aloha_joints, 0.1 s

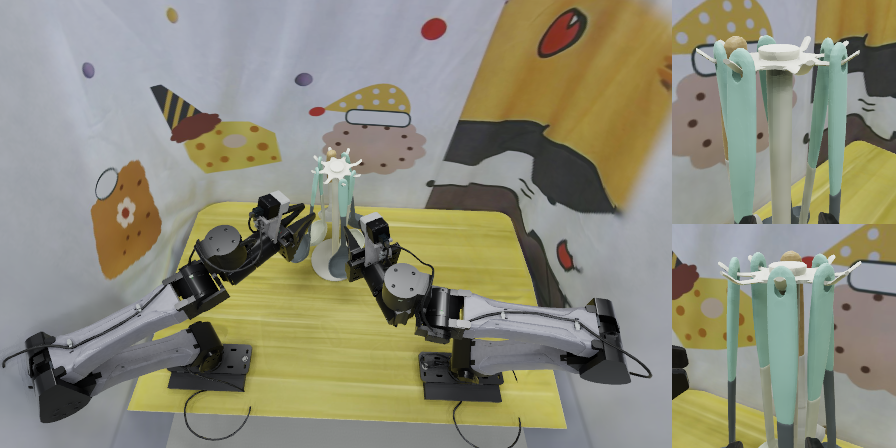R joints 78 59 47 9 53 3, 190 -30 351, 90 43 -4, 43 -90 -1, 30. L joints -52 45 39 6 -8 -1, 225 73 351, 73 -69 0, -69 -73 0, 30. Camera -165 0 926, 54 1 -84, 4 -100 1
[-0.903, 0.781, 0.683, 0.106, -0.135, -0.010, 0.33, 1.367, 1.028, 0.815, 0.164, 0.931, 0.057, 0.33]

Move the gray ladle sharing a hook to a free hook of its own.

done
